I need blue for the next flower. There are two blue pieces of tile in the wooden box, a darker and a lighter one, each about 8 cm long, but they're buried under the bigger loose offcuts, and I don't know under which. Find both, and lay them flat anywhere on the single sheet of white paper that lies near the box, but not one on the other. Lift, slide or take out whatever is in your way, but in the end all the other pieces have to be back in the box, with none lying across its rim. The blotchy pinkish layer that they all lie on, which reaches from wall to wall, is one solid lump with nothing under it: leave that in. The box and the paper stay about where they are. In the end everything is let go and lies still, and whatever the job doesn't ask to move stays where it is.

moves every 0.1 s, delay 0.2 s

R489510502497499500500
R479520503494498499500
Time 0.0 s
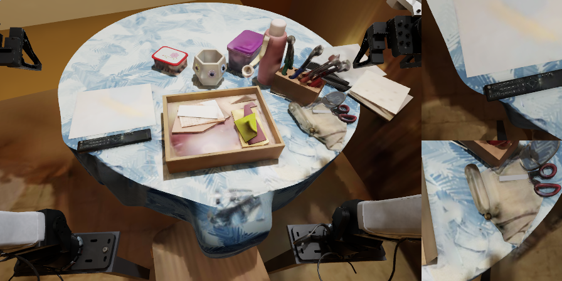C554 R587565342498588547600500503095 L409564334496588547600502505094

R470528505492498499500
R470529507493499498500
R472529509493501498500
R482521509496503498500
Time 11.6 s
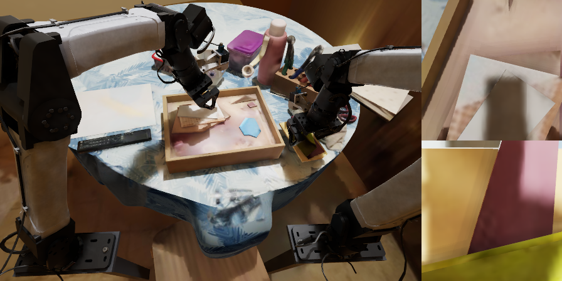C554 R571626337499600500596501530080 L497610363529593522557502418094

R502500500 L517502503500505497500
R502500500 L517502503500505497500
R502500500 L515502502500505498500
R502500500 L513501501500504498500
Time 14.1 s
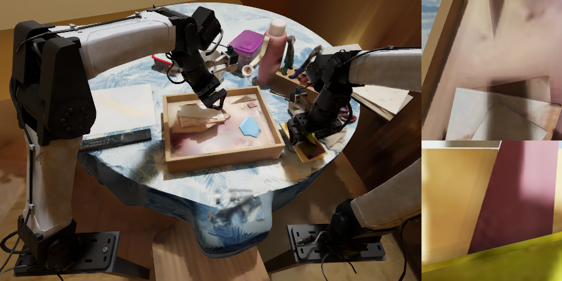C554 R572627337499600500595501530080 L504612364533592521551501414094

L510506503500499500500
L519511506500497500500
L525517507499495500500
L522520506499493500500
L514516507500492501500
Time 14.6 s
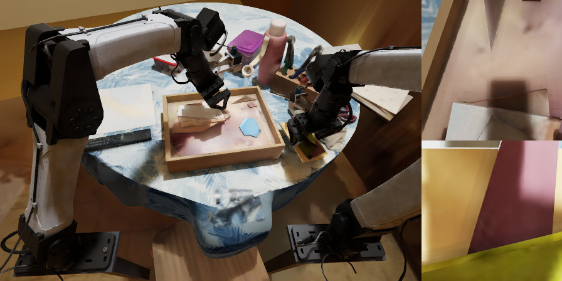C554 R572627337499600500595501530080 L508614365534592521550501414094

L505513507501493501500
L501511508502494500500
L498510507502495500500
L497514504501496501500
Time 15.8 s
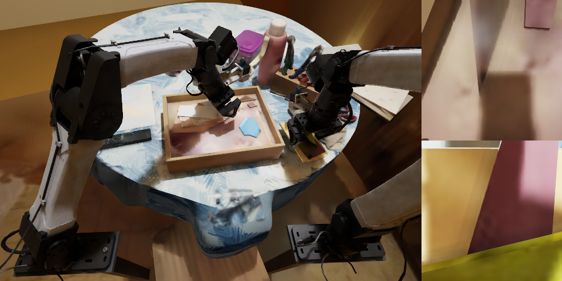C554 R572627337499600500595501530080 L515623367534591522554500416094

L494510499499497503500
L494510499499497503500
L494510499499497503500
L494510499499497503500
L494509499499497502500
L495509499499498502500
L496506499
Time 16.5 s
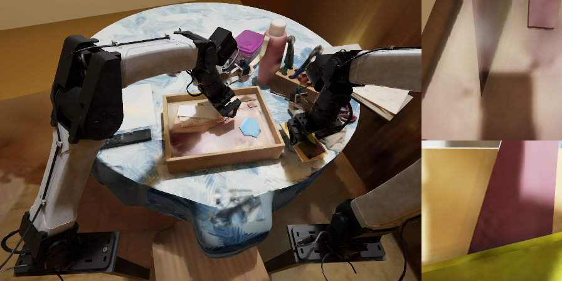C554 R572627337499600500595501530080 L514624368534591523555501416094

L497502500
L497502500
L497502500
L497501500
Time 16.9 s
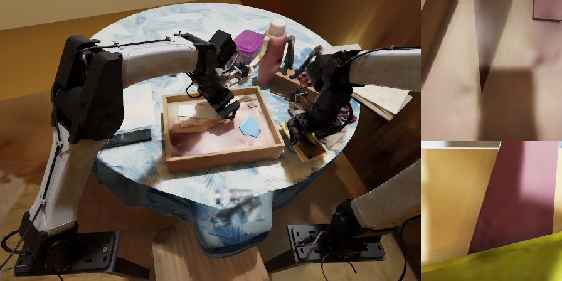C554 R572627337499600500595501530080 L514625367533592522555501417094

L497501500
L498501500
L497501500
L497501500
L497501500
L497501500
L496502499
L495502498
L496501498
L495501497
L494501496
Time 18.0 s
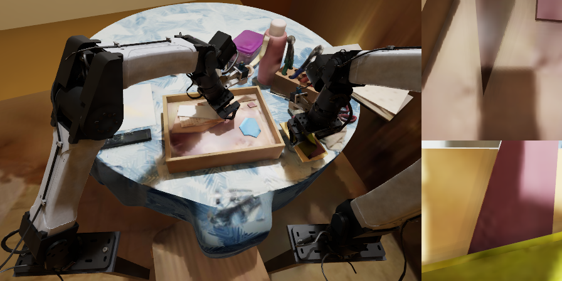C554 R572627337499600500595501530080 L514626368533592523556501417094

L494501495
L494501495
L494501495
L494501495498499502500
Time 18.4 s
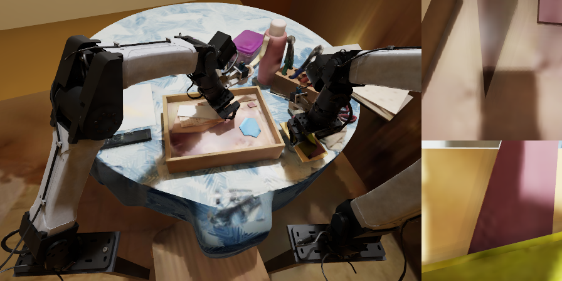C554 R572627337499600500595501530080 L514626368533591524556502417094

L494501495498499502500
L494501495498499502500
L494501495497499501500
L494501495497499501500
L494501495497499501500
L494501495
L494501495498499502500
L495501495
L493500492497499502500
L491499491498499502500
L491499491498499502500
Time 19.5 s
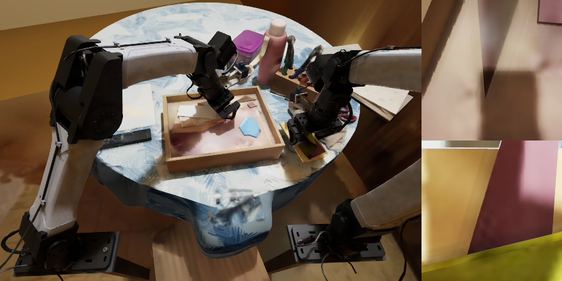C554 R572627337499600500595501530080 L514626368533591524556502417094

L493499493
L497499498
L499500500
hold
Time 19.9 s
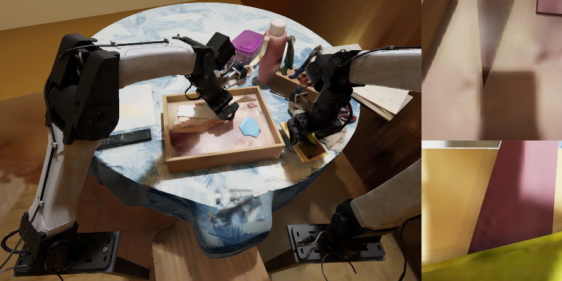C554 R572627337499600500595501530080 L513626367533591524556502417094

hold
hold
hold
hold
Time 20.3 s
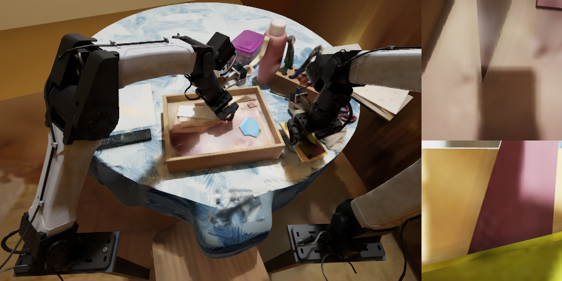C554 R572627337499600500595501530080 L512626366532592523557501418094

hold
hold
hold
hold
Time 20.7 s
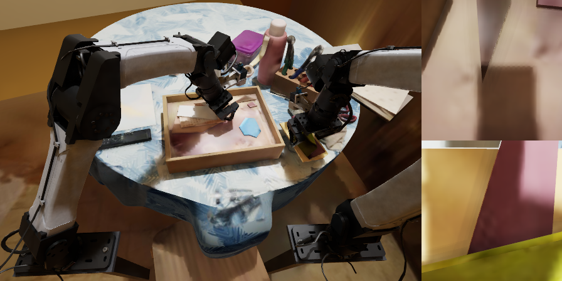C554 R572627337499600500595501530080 L512626366531592522557501418094

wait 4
L501500501500501499472
L501499501500501499472
L501500500500501499481
L502500499500501499481
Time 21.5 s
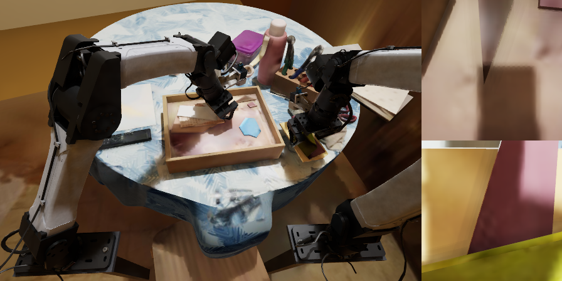C554 R572627337499600500595501530080 L512626367531592523557501418086

L501500499500501499481
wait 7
L502500499
hold
hold
L501493499
L501486499
L502482492
L503479486
L503480477
L505480468
L506480462
L508480463
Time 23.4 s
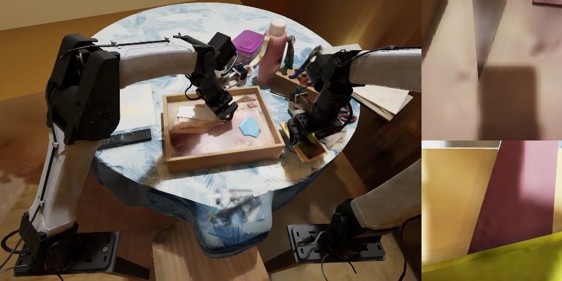C554 R572627337499600500595501530080 L512626364531592522556501417086

L507480467
L505480472501497498490
L503480479501497498490
L502483484501497498490
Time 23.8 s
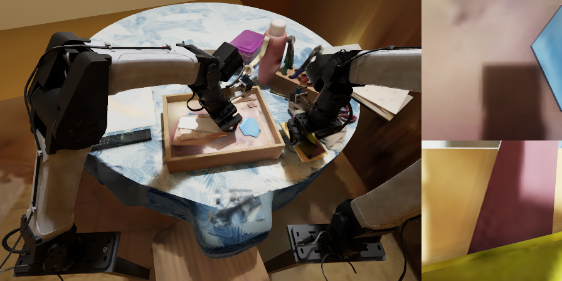C554 R572627337499600500595501530080 L515626353531593521554501416085

L502486487501497498490
L502488487501497498490
L502488488501497498490
L501491490500497498490
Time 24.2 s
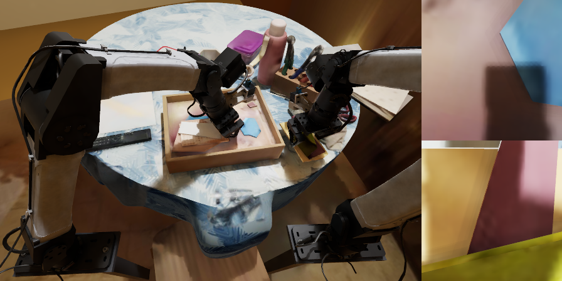C554 R572627337499600500595501530080 L515626349531593522554502416085

L501494492499497498490
L501497492498497498490
L501500492498497498490
L501500492498497499490
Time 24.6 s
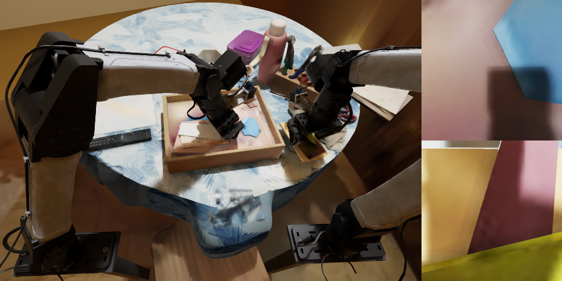C554 R572627337499600500595501530080 L516626348531592524554503416085

L501500492497497499490
L501500492497497499490
L501500492497497499490
L501500492497497499490
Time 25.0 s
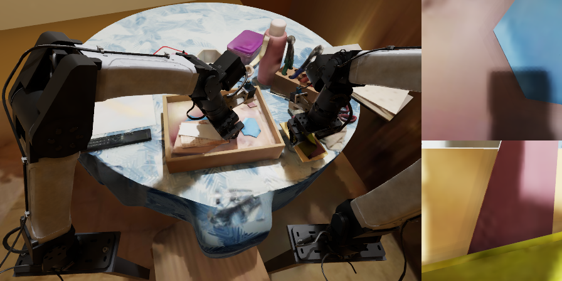C554 R572627337499600500595501530080 L516626348532592524554504416085

L501500492497497500490
L501500492497497499490
L501500492497498500490
L501500492497498500490
L501500492497498500490
L501500492497498500490
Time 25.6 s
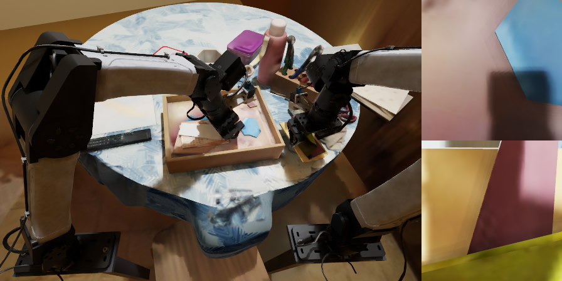C554 R572627337499600500595501530080 L516626349532592525555504417085

L501500492497498500490
L501500492497498500490
L501500492497498500490
L500495491497498500490
L500490491497497500490
L496489488497492500490
L493488486497487500490
L490491485497485500490
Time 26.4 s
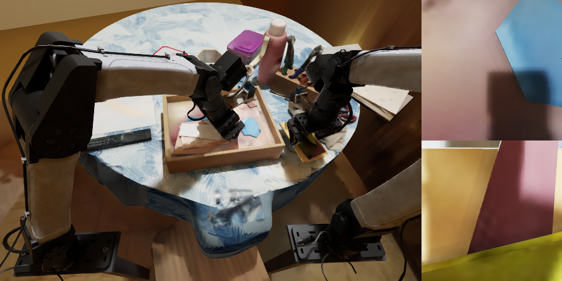C554 R572627337499600500595501530080 L516626348531592525556504417085

L488493488499484500490
L490496491499488500490
L494499490498492500490
L496500488496494500490
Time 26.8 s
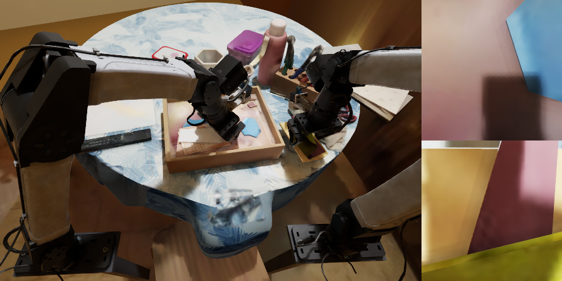C554 R572627337499600500595501530080 L515626347529591530566504425085

L495500491495495501490
L494501493495496501490
L494501494495496501490
L494501494495496501490
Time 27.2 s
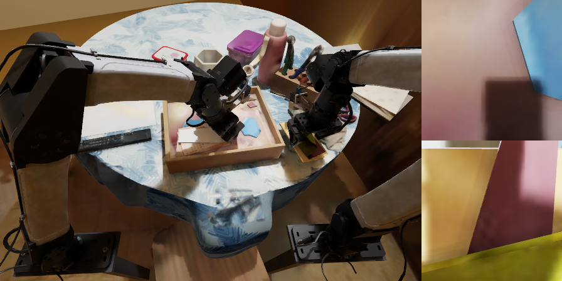C554 R572627337499600500595501530080 L514626347529590531567504426085

L494501494495497501490
L494501494495497501490
L494501494495497501490
L494501494495497501490
L494501494495497501490
L495500494495497501490
L495500495495497501490
L495500495496497501490
L496500495496497501490
L496500494496497501490
L496500494496497501490
L496500494496497501490
L496500494496497501490
L496500494496497501490
L496500495496497501490
L496500494496498501490
L497500494496498501490
L498501493496499501490
L498501492496499501490
L498501492496500501490
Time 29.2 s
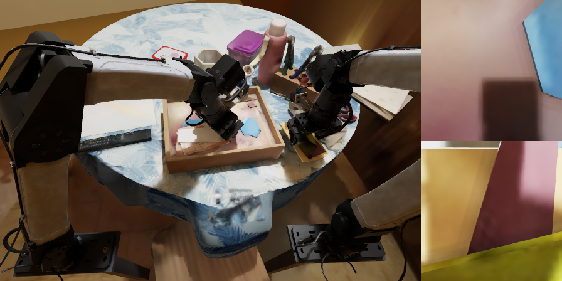C554 R572627337499600500595501530080 L514626348529590532569504427085

L499501492496500501490
L499501492496500501490
L499501491497500501514
L499501491497500501511
L499501491497501502509
